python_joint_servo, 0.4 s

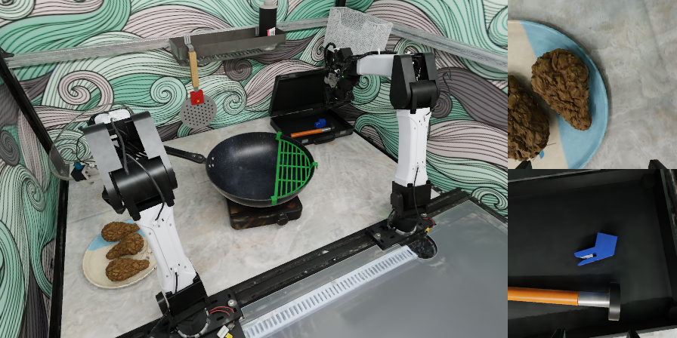R joints -11 116 98 -43 1 1, 496 -407 136, 49 -11 -86, -21 -98 1, 36. L joints 7 99 79 -63 -14 -62, 336 386 119, 9 25 -96, 94 -34 -1, 70. Camera -291 292 665, 70 -32 -64, -42 -91 -1
right.servo_j([-0.190, 2.016, 1.711, -0.750, 0.014, 0.019])
right.gripper.move(0.036)
left.servo_j([0.119, 1.736, 1.380, -1.101, -0.252, -1.084])
left.gripper.move(0.070)

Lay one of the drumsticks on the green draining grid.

right.gripper.move(0.037)
left.servo_j([0.160, 1.712, 1.317, -1.055, -0.303, -1.153])
